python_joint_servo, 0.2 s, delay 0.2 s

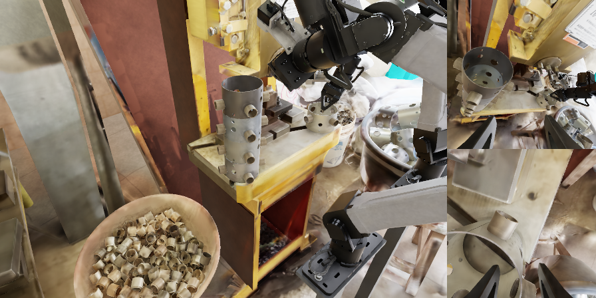R joints -17 108 77 -45 -10 -34, 389 -269 68, 26 12 -96, 33 -94 -3, 44. L joints 9 47 71 -55 30 -17, 240 148 363, 81 -37 -45, -11 -86 49, 55. Camera -134 585 568, 66 -47 -59, -61 -79 -5
right.servo_j([-0.292, 1.883, 1.336, -0.791, -0.176, -0.599])
right.gripper.move(0.044)
left.servo_j([0.156, 0.820, 1.245, -0.961, 0.523, -0.297])
left.gripper.move(0.055)

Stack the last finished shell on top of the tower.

right.servo_j([-0.288, 1.886, 1.316, -0.764, -0.155, -0.583])
right.gripper.move(0.039)
left.servo_j([-0.121, 1.004, 1.501, -1.139, 0.435, -0.646])
left.gripper.move(0.056)
